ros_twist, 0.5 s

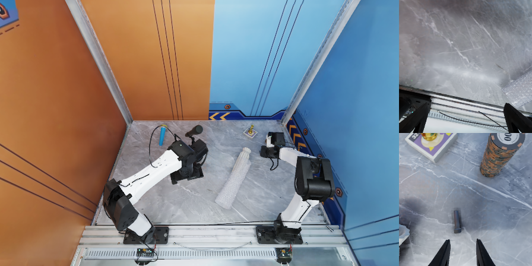R 431 -347 58, 54 -7 -84, -13 -99 0, 34. L 202 117 191, 8 2 -100, 26 -97 0, 92. Camera -133 58 909, 65 0 -76, 0 -100 0

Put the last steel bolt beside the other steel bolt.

right_twist: {linear: {x: -0.187, y: -0.092, z: 0.012}, angular: {x: -0.07, y: 0.00, z: -1.10}}
right_gripper: {position: 0.034}
left_twist: {linear: {x: 0.000, y: 0.000, z: 0.000}, angular: {x: 0.00, y: 0.00, z: 0.00}}
left_gripper: {position: 0.092}
